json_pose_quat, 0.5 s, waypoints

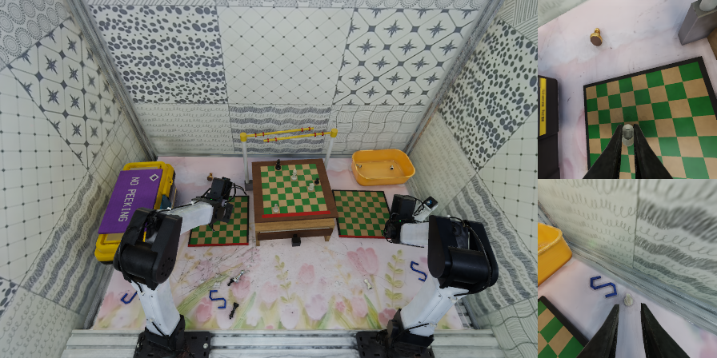R 376 -486 63, 43 -75 -50, -87 -50 1, 26. L 430 232 47, 56 16 -82, -14 -95 -28, 12. Camera -99 49 879, 63 -1 -78, 0 -100 1
{"right": {"position": [0.376, -0.486, 0.063], "rotation": [0.253, 0.751, -0.432, 0.431], "gripper": 0.026}, "left": {"position": [0.430, 0.232, 0.047], "rotation": [0.114, -0.947, 0.108, -0.280], "gripper": 0.012}}

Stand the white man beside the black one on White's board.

{"right": {"gripper": 0.027}, "left": {"position": [0.450, 0.214, 0.088], "rotation": [0.062, -0.823, -0.071, -0.560], "gripper": 0.000}}
